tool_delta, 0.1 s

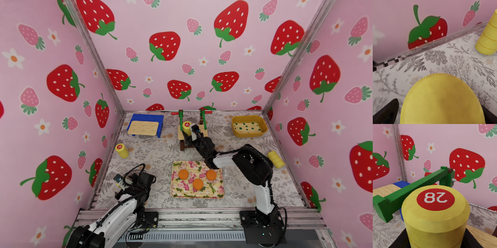R 4 716 546, -54 -2 84, 84 0 54, 56. L -343 838 269, -77 48 43, 49 0 87, 94. Camera 893, 0 77 64, 100 0 0

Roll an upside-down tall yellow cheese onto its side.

R492509514500496500489 L497505500497498499501
